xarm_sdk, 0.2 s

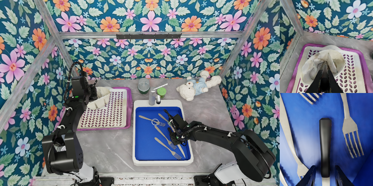R 232 -143 22, 23 9 -97, 37 -93 0, 33. L 472 362 223, 83 7 -56, 12 -99 6, 10. Camera -109 70 892, 63 0 -78, -1 -100 -1
right.set_servo_cartesian([231.6, -142.8, 22.0, -180.0, -14.2, 21.7])
right.set_gripper_position(303)
left.set_servo_cartesian([472.0, 361.7, 223.0, 173.8, -55.8, 12.2])
left.set_gripper_position(94)

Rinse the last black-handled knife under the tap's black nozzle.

right.set_servo_cartesian([231.8, -143.9, 20.4, -180.1, -14.2, 22.0])
right.set_gripper_position(309)
left.set_servo_cartesian([471.1, 358.6, 210.6, 173.5, -54.3, 12.0])
left.set_gripper_position(3)
